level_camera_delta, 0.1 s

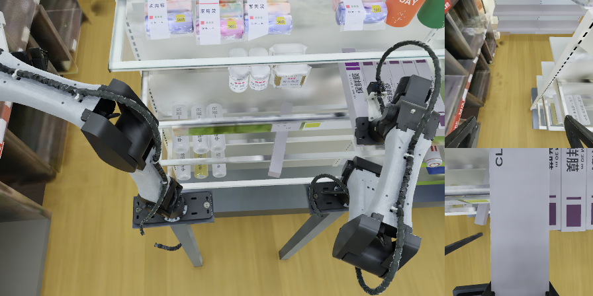R 363 750 412, 3 91 40, 100 -4 1, 35. L -426 556 490, -7 54 84, 100 0 9, 93. Camera 1132, 0 90 44, 100 0 0

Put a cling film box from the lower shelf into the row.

R491496538512496506465 L500500500
